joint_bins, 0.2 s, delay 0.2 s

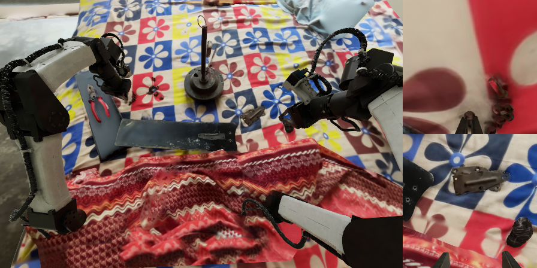R joints -23 81 69 -63 -20 -50, 288 -370 161, 35 22 -91, 50 -87 -1, 48. L joints -8 144 124 -71 0 0, 473 241 11, -2 0 -100, -15 -99 0, 4. Camera 60 -72 577, 37 -3 -93, -4 -100 2

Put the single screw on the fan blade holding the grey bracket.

128 128 128 128 128 128 131 121 108 106 134 129 124 0
